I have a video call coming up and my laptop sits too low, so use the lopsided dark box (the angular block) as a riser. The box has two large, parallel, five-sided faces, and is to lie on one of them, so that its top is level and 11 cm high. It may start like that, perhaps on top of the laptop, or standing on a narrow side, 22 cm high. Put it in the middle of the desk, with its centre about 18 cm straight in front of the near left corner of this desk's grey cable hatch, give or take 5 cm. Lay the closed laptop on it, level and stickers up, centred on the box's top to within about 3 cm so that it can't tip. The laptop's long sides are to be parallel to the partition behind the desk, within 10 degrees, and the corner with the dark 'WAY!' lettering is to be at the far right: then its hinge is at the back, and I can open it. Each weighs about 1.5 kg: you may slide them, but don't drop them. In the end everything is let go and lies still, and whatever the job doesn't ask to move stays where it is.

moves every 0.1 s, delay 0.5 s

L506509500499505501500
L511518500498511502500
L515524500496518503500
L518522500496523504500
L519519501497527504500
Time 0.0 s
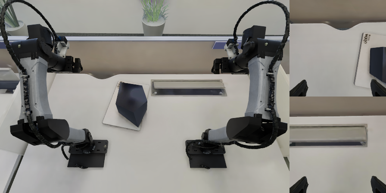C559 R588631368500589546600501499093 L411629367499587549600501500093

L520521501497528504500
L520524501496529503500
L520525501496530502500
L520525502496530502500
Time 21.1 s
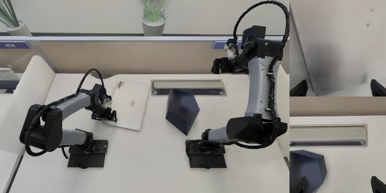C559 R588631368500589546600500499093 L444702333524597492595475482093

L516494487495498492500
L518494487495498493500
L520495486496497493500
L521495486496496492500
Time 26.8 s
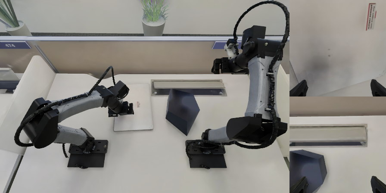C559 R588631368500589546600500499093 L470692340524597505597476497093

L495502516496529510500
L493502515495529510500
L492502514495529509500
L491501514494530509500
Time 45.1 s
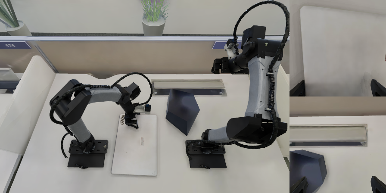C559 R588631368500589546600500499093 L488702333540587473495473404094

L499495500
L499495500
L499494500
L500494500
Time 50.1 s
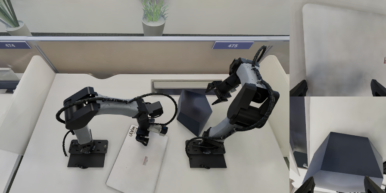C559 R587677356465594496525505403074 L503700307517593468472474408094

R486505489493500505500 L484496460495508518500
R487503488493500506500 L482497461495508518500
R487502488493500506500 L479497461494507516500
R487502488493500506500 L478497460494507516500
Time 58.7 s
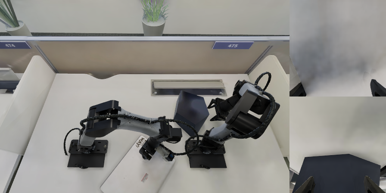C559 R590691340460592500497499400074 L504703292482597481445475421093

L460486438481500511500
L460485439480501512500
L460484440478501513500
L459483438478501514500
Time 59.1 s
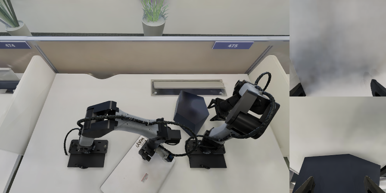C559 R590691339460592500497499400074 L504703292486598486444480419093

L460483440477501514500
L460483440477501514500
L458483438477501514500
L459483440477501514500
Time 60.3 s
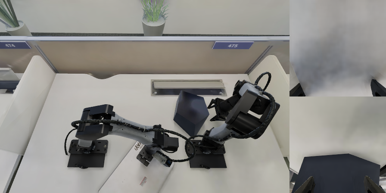C559 R590691339460592500497499400074 L502704287488599490444485418094

L459483442476502514500
L459483441477502513500
L460483442477502514500
L458483438477502513500
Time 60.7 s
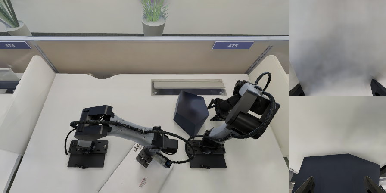C559 R590691339460592500497499400074 L501704286488599490444485418094

L458483440477502513500
L459483442477502513500
L460483444477502513500
L461483446477502513500
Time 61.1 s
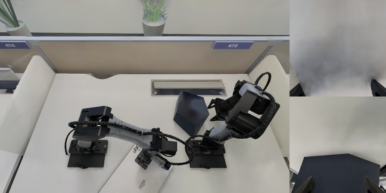C559 R590691339460592500497499400074 L500704284488599490444485418094

L467484453479502511500
L472486458482502509500
L474486459482502508500
L477487463484502507500
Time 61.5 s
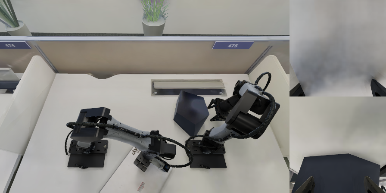C559 R590691339460592500497499400074 L499704282489599490445485418094

L480487465485502506500
L482487468485502505500
L484488470486502505500
L486488472487502504500
L488488474488502503500
L491489476489502503500
L491489477489502502500
L491489477489502502500
L491489476489502502500
L491489476489502502500
L491489476489502502500
L491489477489502502500
L491489477489501502500
L491489478489501502500
L491489478489501502500
L491489478489501502500
L491489478489501502500
L491489478489501502500
L491489478489501502500
L491489477489501502500
L491489477489501502500
L500500500500500500500
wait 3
L501495502494500501500
L503490504489500502500
L503490502489500502500
L502492500492499502500
L502497498496499501500
L502499496497499500500
L497498491495499502500
L492497486492499504500
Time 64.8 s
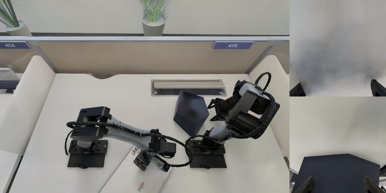C559 R590691339460592500497499400074 L499702283487598484444480420094

L487495481490499506500
L483494476487499508500
L480493473486499510500
L477492470485499511500
L476492469485499511500
L476492467485499511500
L474492465485499511500
L473492463485499511500
L472492460485499511500
L470492457484500510500
L469492455484500510500
L468491454484500510500
L469491456484500510500
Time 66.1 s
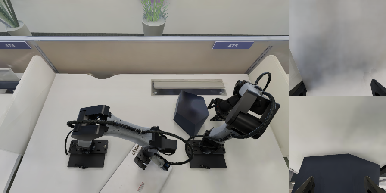C559 R590691339460592500497499400074 L499702283486598484444479420094

L471491459483499510500
L479492469486499508500
L485493477488499506500
L487494479489499506500
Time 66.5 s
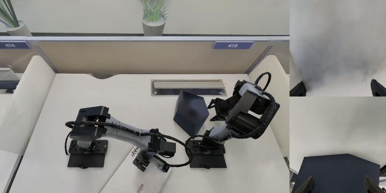C559 R590691339460592500497499400074 L497702280487598485444480420094

L490494482490499504500
L493495485491499503500
L495495488492499503500
L496496490493498502500
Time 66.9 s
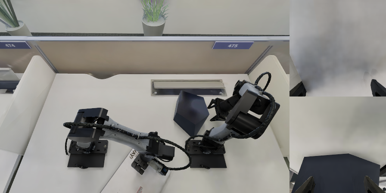C559 R590691339460592500497499400073 L496702278486598485444480420094

L498496492494498501500
L500496494494498501500
L502497497495498500500
L502497497496498500500
L502497497496498500500
L502497496495498500500
L502497497495498500500
L502497496496498500500
L502497495496499500500
L502497496496499500500
L502497496496499500500
L502497497
L502498497
L501498497
L501499497
L502499498
L501499498
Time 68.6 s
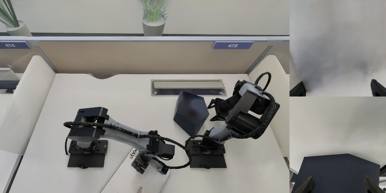C559 R590691339460592500497499400073 L496702278486597482445477419094

L501499498
L501500498
L501500498
L501500498
L501500498
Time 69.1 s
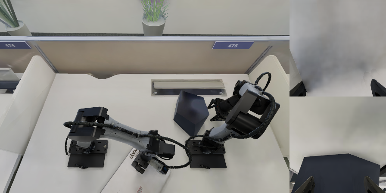C559 R590691339460592500497499400073 L497702278486597482445477419094

L501500498
L501500498
R497501501 L503500501
R494502501 L505500505499499499500
R488504502 L507497508
R482506504 L509495511
R481505506 L508484516502497499500
R482503508 L505476521504496500500
R483500509501502501500 L498472533505493500500
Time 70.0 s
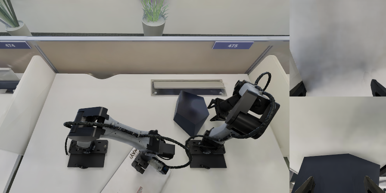C559 R589691339460592500497498400073 L497702278486597481445476420094

R480499508501501504500 L491472546507490500500
R477498506500500507500 L487475551508490500500
R474497504500499509500 L484479553506491498500
R470496504500499510500 L482483553504492497500
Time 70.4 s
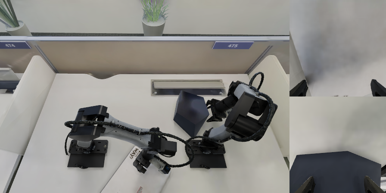C559 R584693339462592498499498400073 L499697277487595473445470422094

R467495504500498511500 L480486556503492496500
R464494504500498512500 L476489556503492496500
R462493504500498513500 L474492554503492497500
R460493505500498513500 L473493552503492497500
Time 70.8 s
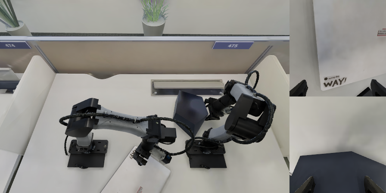C559 R582693341464593498501498400073 L498687287492594467454467418094

R460493505500497513500 L472493551503492496500
R461494505500497512500 L471494550503492496500
R462494506500497511500 L471494549504492496500
R463495506500496510500 L470494548504492495500
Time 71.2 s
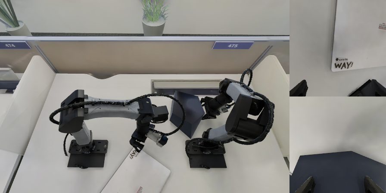C559 R576693342463593496505498400073 L494681300502592462460465415094

R463495507500496509500 L469493546505491495500
R463495507500496509500 L468492545505491495500
R463494507499496509500 L465491542506491495500
R464494508499496509500 L462491539506491495500
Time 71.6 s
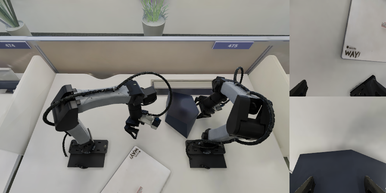C559 R569692343460592494511498401073 L490677314515590458466465413094

R464494508499495509500 L461489538507490495500
R463494509500495508500 L458488533508490495500
R462494508500495508500 L456489529509489496500
R463494508500495508500 L457490525509490497500
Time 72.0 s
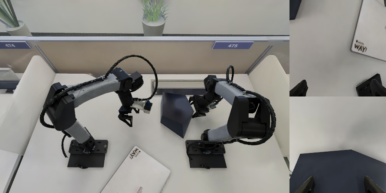C559 R561692344460591492518499402073 L483673327530586459473466410094

R462494508500495508500 L454491520509489498500
R461494508500494508500 L452492516508488498500
R463494507500495508500 L455495512507489500500
R461494506500495508500 L454497509507488500500
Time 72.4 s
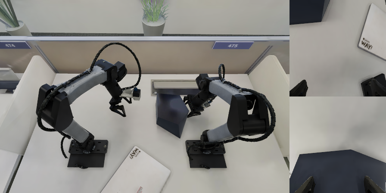C559 R554692345461591488525498403073 L473667338546582467482472406094

R459494506500494508500 L453498507506487501500
R462494506500495508500 L458500505505489502500
R461494505500495509500 L458499505506488502500
R460494504500495508500 L456498505507488502500
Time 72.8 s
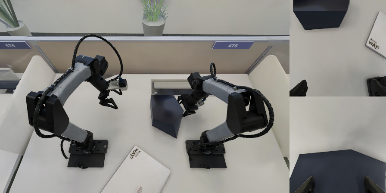C559 R547692345462591485532498405073 L462660346559579482494481402094

R463494504500495508500 L459500504506488503500
R462494504500495508500 L458500504506488504500
R463494503500495508500 L457499505506487504500
R465494503500496508500 L459499505504488505500
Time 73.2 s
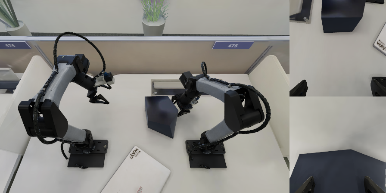C559 R539692345463591482538498408073 L450656350567574498509490401094

R464494502500495509500 L461504505502488506500
R465494502500496508500 L464509504499489507500
R469495502500497508500 L470513501497490507500
R470495502500497508500 L478513499496493507500
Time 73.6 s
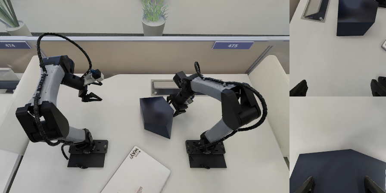C559 R533692345464591480543497410073 L440653353569571512521496402094

R470495502499497508500 L485513497496497507500
R478497504500498505500 L486513497496497507500
R485499505501499503500 L486513497496497508500
R488499506501500503500 L486513497495497508500
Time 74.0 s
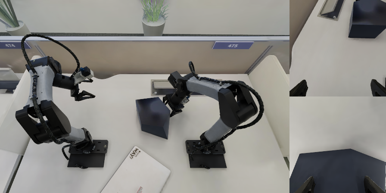C559 R528692344464591479547498412073 L431651356568569525533501406094

R492500507501500502500 L487513496495498508500
R495501508 L489512496495498507500
R497502509502500501500 L492511496496499506500
R500502509502500500500 L495508496496499504500
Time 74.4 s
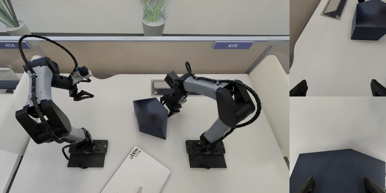C559 R526692344465591478548498412073 L431651356568569525534501406094

R502503509502500499500 L497505497498500503500
R504504510 L499502499
R503503509
R501503507
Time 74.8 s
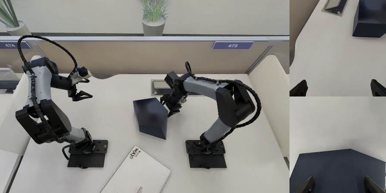C559 R526692344465591478548498412073 L428654356564573525535501406094

R499503505
R498503504
R498503504
R498502504
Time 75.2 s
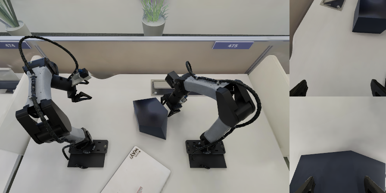C559 R528692345466592480548498412073 L427655355562575524536500407094

R498502504
R498500505
R498499505
R498499504
R499499502
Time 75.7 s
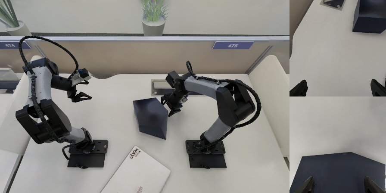C559 R528693345466592479548498412073 L427655355562575524536500407094

hold
hold
hold
R504487503500502499500
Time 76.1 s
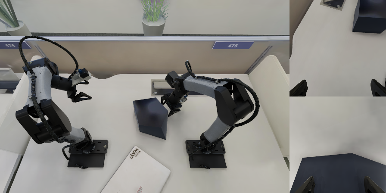C559 R527693346466592480548498412073 L427655355562575524536500407094

R508473505500504499500
R510454505500505499500
R511441499499505499500
R506447486501496497500
R501461475502488495500
R499481467502481492500
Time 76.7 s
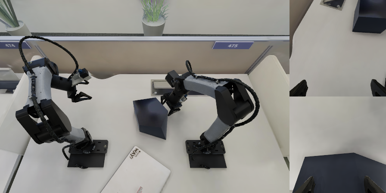C559 R528689349465592482546500411073 L427655355562575524536500407094

R496490466504477491500
R496492471507476492500
R495492475509476493500
R495491478510476494495
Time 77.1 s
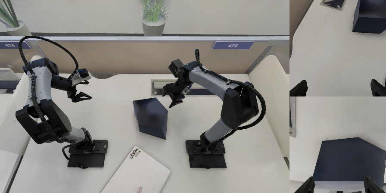C559 R528674351465593487547505412073 L427655355562575524536500407094

R495492479510476495495
R495493480511475495500
R495493480511475495500
R494493481511475496500
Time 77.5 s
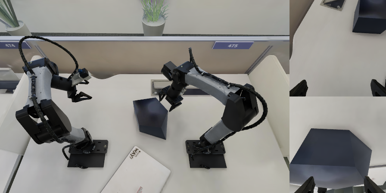C559 R524673342476596483567503426073 L427655355562575524536500407094

R494493482511475496500
R494493482512476496500
R494493482512475497500
R494494483512475497500
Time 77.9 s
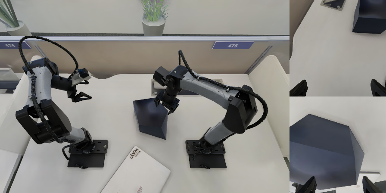C559 R520673335485598486584505446069 L427655355562575524536500407094

R494493484512476497500
R493493485512476498500
R492493485512475498500
R492494485512475498500
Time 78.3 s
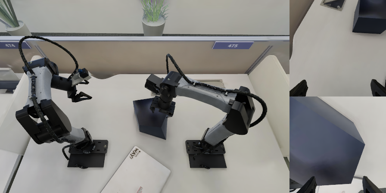C559 R516673329492599493596506471069 L427655355562575524536500407094

R491494485513475499500
R490495486513476499500
R488495486513476499500
R487495487513476499500
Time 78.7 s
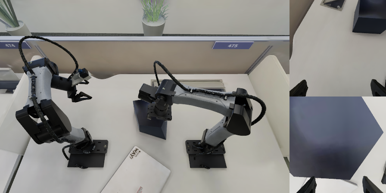C559 R513672323496600501600504497069 L427655355562575524536500407094

R486496486514476500500
R486498486514476499500
R486499485514476499500
R487499485514476499500
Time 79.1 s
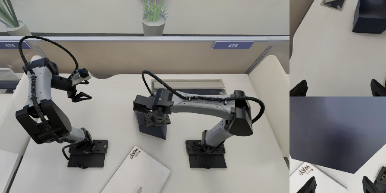C559 R510672316497599510597501523069 L427655355562575524536500407093

R487498485514476500500
R488498484514476500495
R488499483515476500495
R490500482515476500500
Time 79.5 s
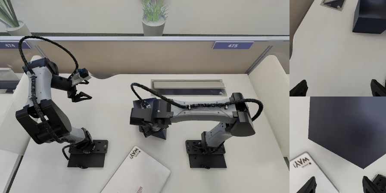C559 R506671309494598520588496547069 L427655355562575524536500407093

R491500482515476500500
R494501482515477500500
R496503482516477500500
R498503482516477500500
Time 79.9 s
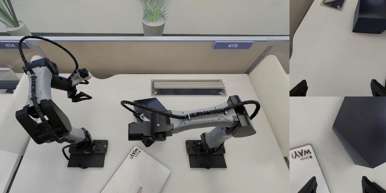C559 R502670301487595530571488570065 L427655355562575524536500407093

R498502481516477500500
R499501481516477501500
R499500480516477502500
R501500481517478503500
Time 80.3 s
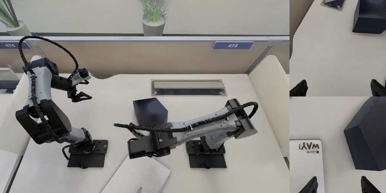C559 R500670295479591536554480582065 L427655355562575524536500407093

R501498481517478504500
R502497480516478505500
R503495480516478505500
R504493480516478506500
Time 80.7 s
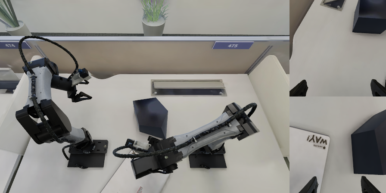C559 R500671286470586541531468589065 L427655355562575524536500407093

R504492480515478507500
R504491479515478508500
R504491478515479509500
R504491477516479509500
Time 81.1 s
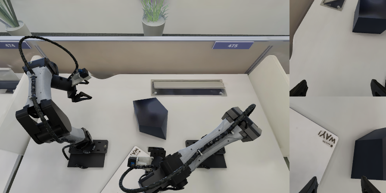C559 R501673278460580545509455589065 L427655355562575524536500407093

R504492477516480510500
R504492476516480510495
R504492476516480510495
R504492474517481511500
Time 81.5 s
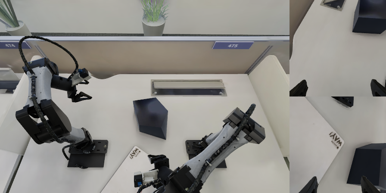C559 R504672268445571544487441580065 L427655355562575524536500407093

R505493473517481511500
R505495471518482512500
R505497471519483512500
R506498470520484513500
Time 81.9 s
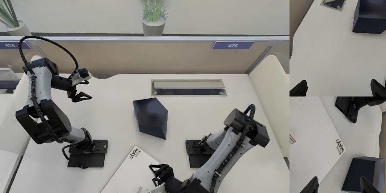C559 R506672260433562540475430567060 L427655355562575524536500407093

R506497469520484514500
R507499467520485515500
R507501466520486516500
R508508467521489517500
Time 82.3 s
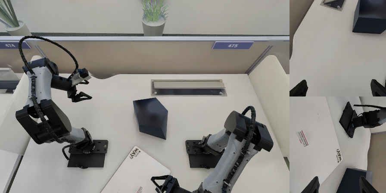C559 R508671250420551533468419549060 L427655355562575524536500407093

R508513469521491518500
R506523478516494515500
R504529486510496513500
R503531492505498510500
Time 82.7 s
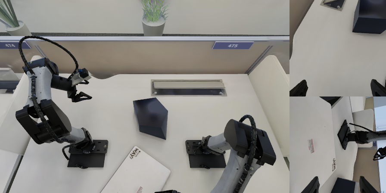C559 R511673239410536526470408526060 L427655355562575524536500407093

R502534495501499508500
R502532496498500507500
R503529499497500506500
R503524500497500505500
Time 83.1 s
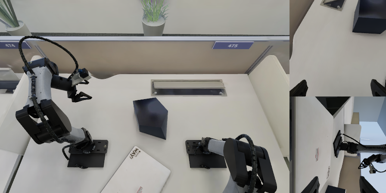C559 R513682230405522522479402504060 L427655355562575524536500407093

R503514501497500505500
R503511502497500505500
R504510502498500505500
R504511503499500504500
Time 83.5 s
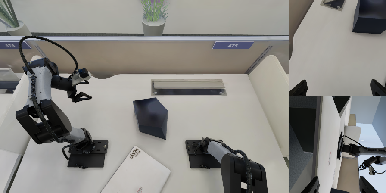C559 R512695229404518522481402501060 L427655355562575524536500407093

R504511504500500504500
R504509503500500504500
R504508503500500504500
R504508503500500503500
